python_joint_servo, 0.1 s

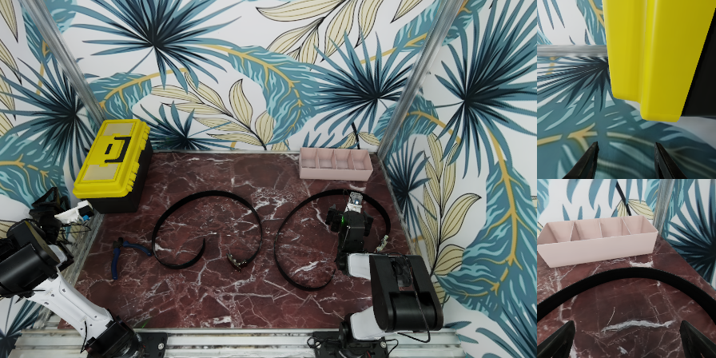R joints 0 85 22 43 16 4, 381 -351 101, 89 -27 -37, -28 -96 3, 93. L joints 49 115 45 74 39 88, 395 587 167, 99 15 5, 4 2 -100, 49. Camera -106 -59 894, 62 -2 -79, -1 -100 2
right.servo_j([-0.006, 1.490, 0.379, 0.745, 0.277, 0.075])
right.gripper.move(0.093)
left.servo_j([0.852, 2.005, 0.789, 1.296, 0.689, 1.530])
left.gripper.move(0.049)

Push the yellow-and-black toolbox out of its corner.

left.servo_j([0.798, 2.048, 0.826, 1.218, 0.705, 1.557])
left.gripper.move(0.050)
